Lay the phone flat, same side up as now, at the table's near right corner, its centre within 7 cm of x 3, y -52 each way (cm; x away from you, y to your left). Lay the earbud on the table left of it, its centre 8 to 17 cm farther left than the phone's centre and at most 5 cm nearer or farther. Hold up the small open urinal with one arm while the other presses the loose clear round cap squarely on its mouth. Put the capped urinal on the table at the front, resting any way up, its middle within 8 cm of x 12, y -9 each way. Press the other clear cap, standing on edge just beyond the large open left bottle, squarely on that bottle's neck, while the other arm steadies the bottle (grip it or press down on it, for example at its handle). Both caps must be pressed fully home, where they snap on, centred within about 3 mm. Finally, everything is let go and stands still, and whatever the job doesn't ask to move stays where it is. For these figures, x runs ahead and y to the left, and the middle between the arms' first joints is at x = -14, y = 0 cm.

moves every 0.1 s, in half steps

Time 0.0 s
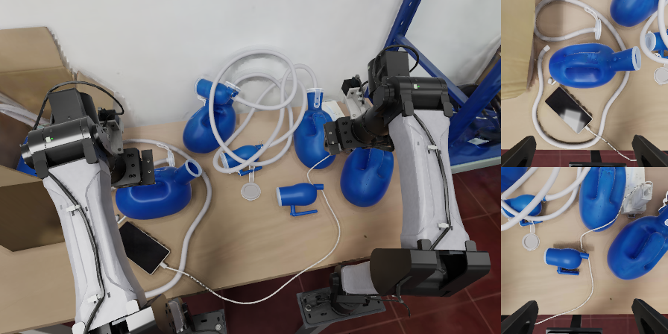C553 R556626363491590543598501520092 L436626340492588546598499520092

R483508494500496500500 L486504489
R464514488500492500500 L474508478502500500500
R422532473500484500500 L445516451504500501500
R392536460504482499500 L429518431510502500500
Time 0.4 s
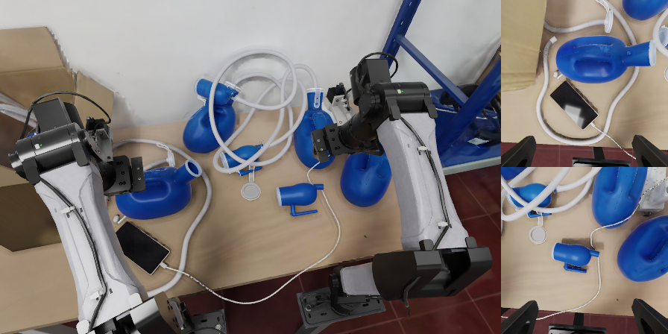C553 R547631360487591538596502529092 L429630334490590543597498526092

R368540449506478499500 L416512416516506503500
R361542451510482500500 L414510414521514505500
R358546457510484502500 L413512420521520507500
R357550463510488502500 L414518424521524507500
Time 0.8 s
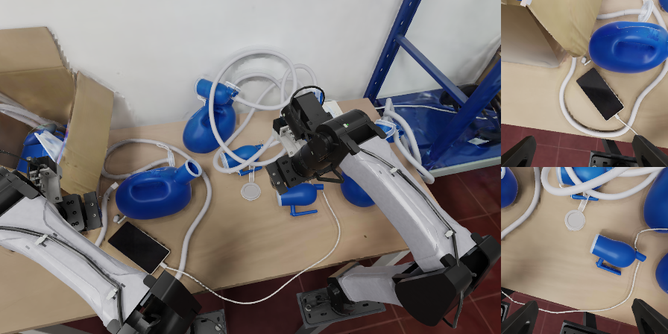C553 R521641348480592533587501549092 L411634316486588546594497534092

R356548467511488505500 L421518438519528506500
R351552470509488504500 L424524445518526504500
R346560473507488504500 L440520458518526502500
R342562472505486503500 L452508467518522504500
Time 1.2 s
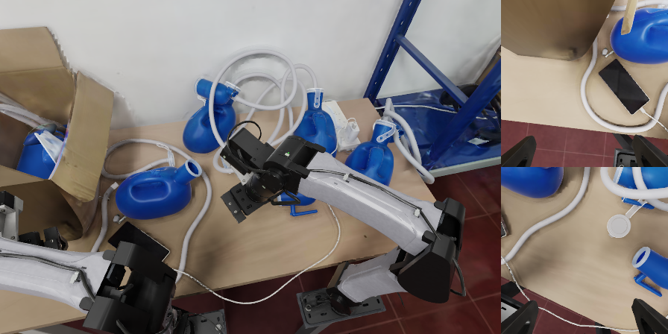C553 R497651338476592530578500563092 L396640303488586550595495531092

R340564475507486506500 L469494483517520506500
R337564477507484506500 L479484493515516507500
R332560482508484508500 L493482503513512505500
R323552486508482512500 L502482509512510503500
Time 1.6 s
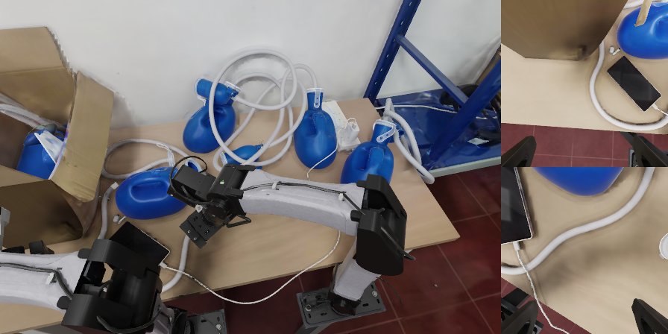C553 R472666331475594524568499573092 L392641300488584552596498526092

R319548493509482514500 L506484511512508501500
R321554496508482512500 L506484511513506499500
R335554497506484510500 L506484511511504498500
R349554496505484507500 L506484510511504498500
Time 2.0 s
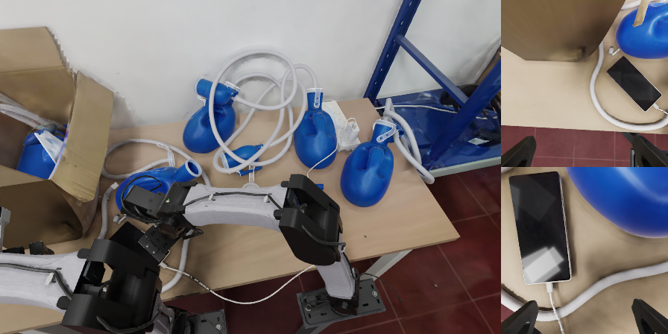C553 R446678329471593523561500579092 L392641300488584553597498525092

R378542494505484507500 L506484510511504498500
R397534494503484505500 L506484510511504498500
R426524492501486504500 L506484510511502498500
R442518494502490502500 L506484510511502498500
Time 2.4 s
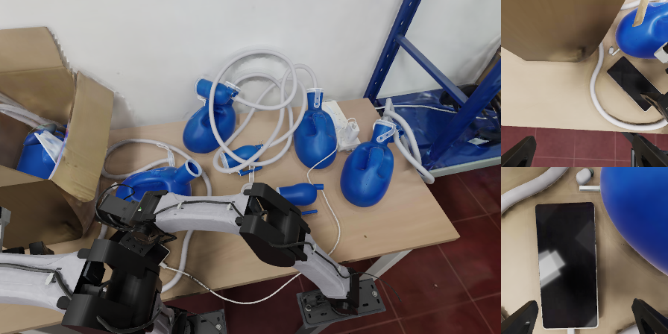C553 R431684329467592522556500583092 L392641300488584553597498524092

R469512491500492500500 L506484510511502498500
R481508492500494500500 L506484510511502498500
R492506492 L506484510509502498500
R493506492 L506484510509502498500
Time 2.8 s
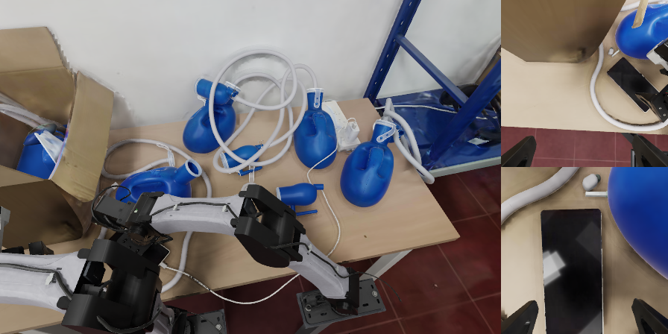C553 R429684328466592522555500583092 L391640301488583554597499524092

R492506492 L507488508509502498500
R492506492 L508490508507502495500
R492506492 L508492508507502495500
R492506492 L509492506507502495500
R493506492 L509492506507502495500
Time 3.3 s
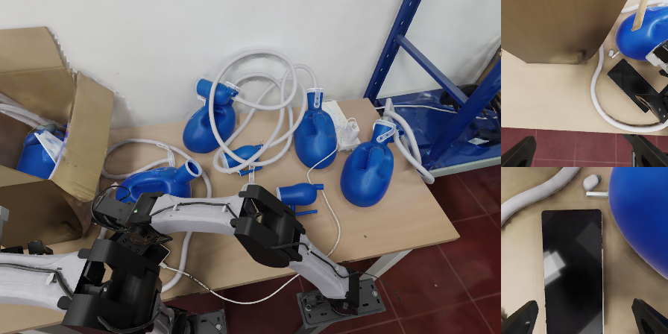C553 R428684328466591522555500584092 L391640301487583555597499524092

R493506492 L509492506507502495500
R497504495 L509492506505502495500
R498504498 L509492506505502495500
L509494506505502495500
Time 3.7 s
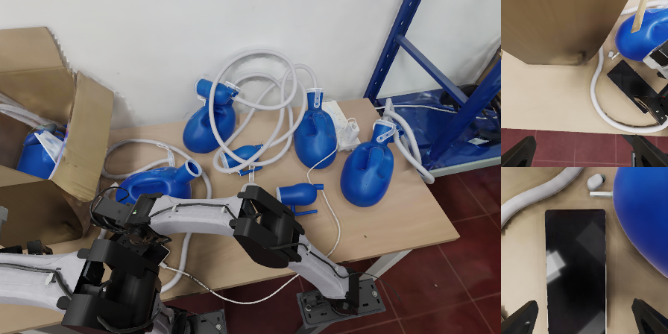C553 R428685328466592522554500584092 L391639301488582555597498524092

L509496504505502495500
L509496504505502497500
L509496504
L509498504
